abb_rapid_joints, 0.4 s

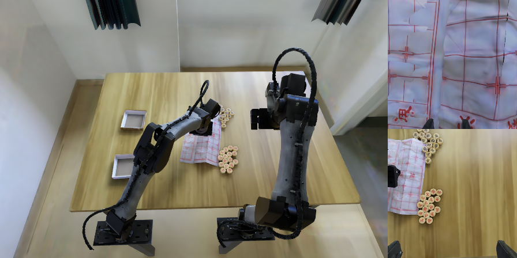R joints -14 78 99 -83 -5 -11, 281 -284 321, 48 -3 -88, -3 -100 2, 93. L joints -39 136 110 -46 -12 -30, 434 -79 37, 37 -3 -93, -12 -99 -1, 27. Camera -157 -13 932, 56 -3 -83, -3 -100 2
T_ROB_R: MoveAbsJ [-13.6,77.6,99.0,-82.8,-4.9,-11.2], vmax, fine, tool0;
T_ROB_R: g_MoveTo 93.2;
T_ROB_L: MoveAbsJ [-39.2,136.2,110.5,-46.2,-12.0,-30.1], vmax, fine, tool0;
T_ROB_L: g_MoveTo 26.6;

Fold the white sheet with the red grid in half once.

T_ROB_L: MoveAbsJ [-39.4,131.5,119.8,-59.1,-12.4,-30.4], vmax, fine, tool0;
T_ROB_L: g_MoveTo 79.7;
